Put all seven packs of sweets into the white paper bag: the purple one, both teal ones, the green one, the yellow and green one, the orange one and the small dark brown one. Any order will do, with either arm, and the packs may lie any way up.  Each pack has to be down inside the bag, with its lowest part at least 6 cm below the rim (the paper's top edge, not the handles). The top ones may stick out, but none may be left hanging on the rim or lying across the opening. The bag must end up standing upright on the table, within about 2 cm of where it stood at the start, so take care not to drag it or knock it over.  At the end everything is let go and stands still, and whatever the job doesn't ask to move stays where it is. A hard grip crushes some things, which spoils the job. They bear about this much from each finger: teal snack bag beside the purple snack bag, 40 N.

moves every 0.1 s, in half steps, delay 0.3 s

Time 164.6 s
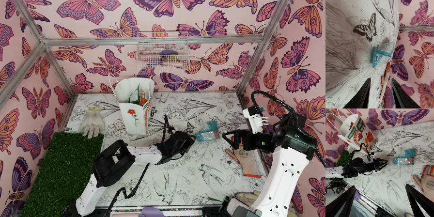C551 R565648336447562558585542533094 L542710364569547556538412527040

L515504511503496494500
L512502511503498494500
L509498508
L507498507
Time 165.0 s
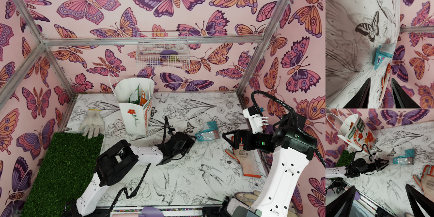C551 R565648336447562558585542533094 L543712365569546556536411529040

L507498507
L506500505
L504500504
L503500503
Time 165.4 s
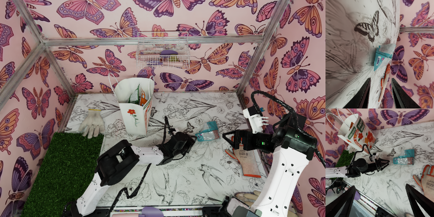C551 R565648336447562558585542533094 L544712365570544556534410528040

hold
hold
hold
hold
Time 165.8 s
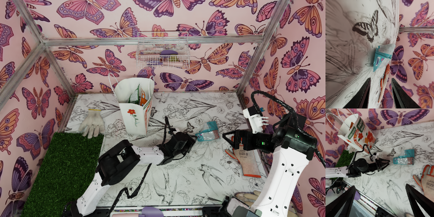C551 R565648336447562558585542533094 L544712366570544557534410528040

hold
L513516509500500503520
L526528522501500501520
L539534531500500503511
L537534531
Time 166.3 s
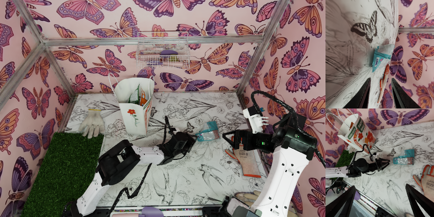C551 R565648336447562558585542533094 L545712367570543557533410528049

L525522523
L519512521
L516510518497500506500
L518514516497500506500
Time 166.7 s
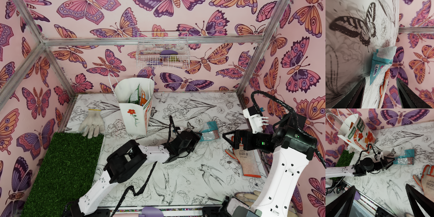C551 R565648336447562558585542533094 L553715372570541558532409526060

L513520512496500507500
L506522508495500509500
L503520508495500509500
L503516508496500507500
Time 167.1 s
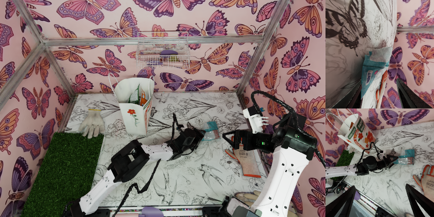C551 R565648336447562558585542533094 L557715375571540558531408526060

L506516508496500507500
L506516508496502507500
L503516506496502507500
L497516503496502507500
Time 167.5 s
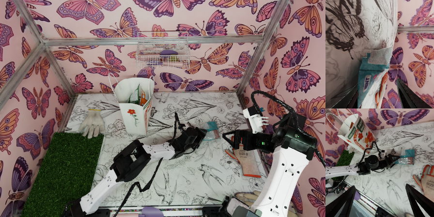C551 R565648336447562558585542533094 L559715376570541558531409526060

L494516500495500506500
L493516499495502506500
L493514499496502504500
L494512500
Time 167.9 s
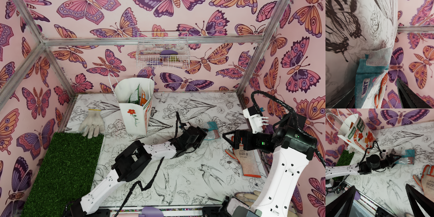C551 R565648336447562558585542533094 L560715377570541558532409526060

L496510502
L496506502
L496506502
hold
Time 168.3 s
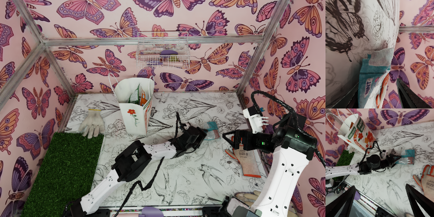C551 R565648336447562558585542533094 L559717377570543557533410527060

hold
hold
hold
hold
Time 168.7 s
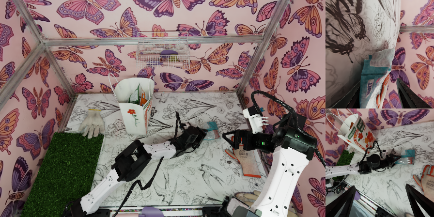C551 R565648336447562558585542533094 L559717377570543557533410527060

L499504499
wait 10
L499502499500500503494
L499502499500500503494
L500500500499498501488
L500498500500498500488
L501496501500498500488
L503494503501498499488
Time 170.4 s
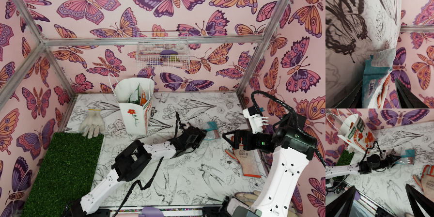C551 R565648336447562558585542533094 L559718376570544556535410528051

L503494503501498499488
L503492503501498499488
L503492503501498499488
L504492501503500497488
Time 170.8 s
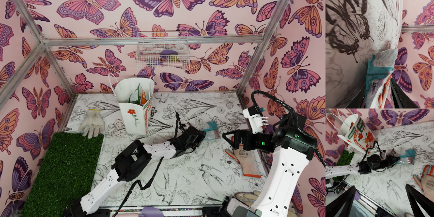C551 R565648336447562558585542533094 L559718376569545556535411528030

L504492501501500499488
L504492501500500497488
L504492501500500497489
L504492501501500499490
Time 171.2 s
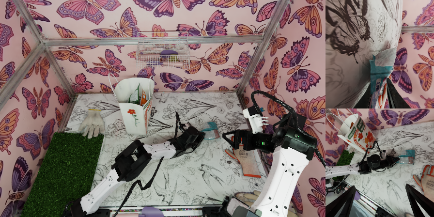C551 R565648336447562558585542533094 L559718377569545557535411528020

L504494501501500499491
L501494501501500499494
L500494503501500499504
L494478497503502503500
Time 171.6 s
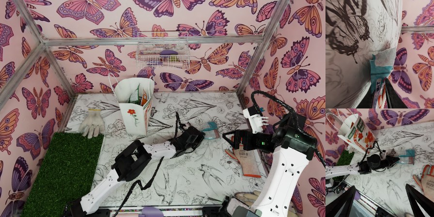C551 R565648336447562558585542533094 L559718377569545557535411528017

L490462493506502508500
L477434487510504515500
L465408481516506523500
L445376477521508530500
L437348474525510532500
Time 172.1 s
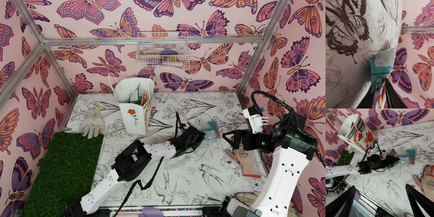C551 R565648336447562558585542533094 L558717376568547557538412527017

L451368482522510520500
L444366481523510522500
L431378477524510527500
L411382469523510537500
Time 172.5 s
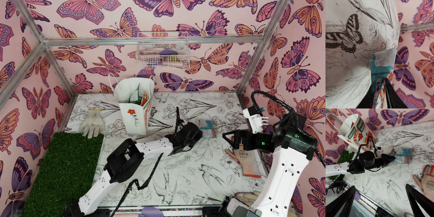C551 R565648336447562558585542533094 L551703374563551558550416519017

L403366470525512537500
L394354476528512534500
L386360479528510534500
L378376482528508537500
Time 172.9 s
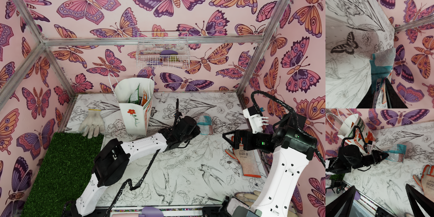C551 R565648336447562558585542533094 L543688370559555559563423508017

L375390482526508540500
L373398481526510540500
L372400482526510540500
L371394483527510539500
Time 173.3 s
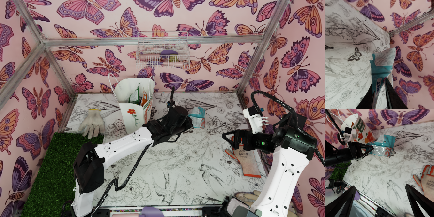C551 R565648336447562558585542533094 L526665368554555564575434494017

L371390483528508537500
L372384485528508534500
L374376486530508533500
L372372488531508534500
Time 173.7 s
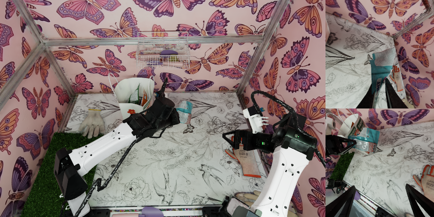C551 R565648336447562558585542533094 L509652367546557568585450484017

L371376489531506534500
L372384490531504537500
L371390492528502540500
L380402497526500540500
